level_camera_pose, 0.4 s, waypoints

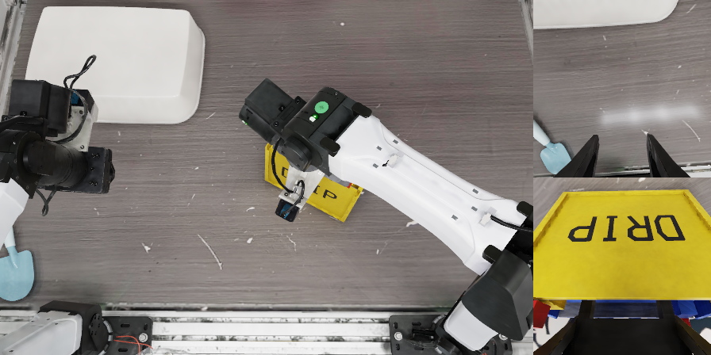R 80 684 290, 21 90 39, -87 0 49, 80. L -287 695 253, 3 97 26, 100 -1 -8, 48. Camera 851, -2 94 33, 100 2 0
R520671323521590539413500549080 L428674313503597526600499492048

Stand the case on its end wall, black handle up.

R521671322523590537413502550094
